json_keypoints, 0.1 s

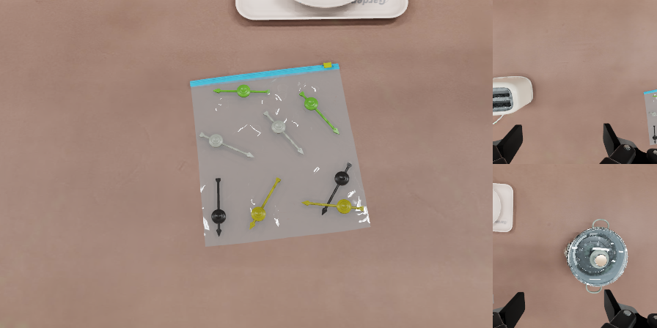R 549 -532 516, 4 -3 -100, 12 -99 3, 89. L 554 483 513, 3 1 -100, -3 -100 -1, 89. Camera -1 0 865, 35 3 -94, 3 -100 -2
{"right": {"points": [544.6, -528.2, 636.1, 542.2, -477.7, 514.5, 555.7, -585.4, 518.0]}, "left": {"points": [550.9, 481.7, 633.1, 552.1, 428.2, 512.7, 555.9, 536.9, 513.6]}}

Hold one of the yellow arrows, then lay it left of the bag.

{"right": {"points": [538.5, -518.4, 628.9, 539.0, -487.5, 507.9, 546.9, -556.0, 510.1]}, "left": {"points": [548.0, 473.6, 623.2, 550.4, 439.9, 503.0, 553.9, 508.8, 503.5]}}
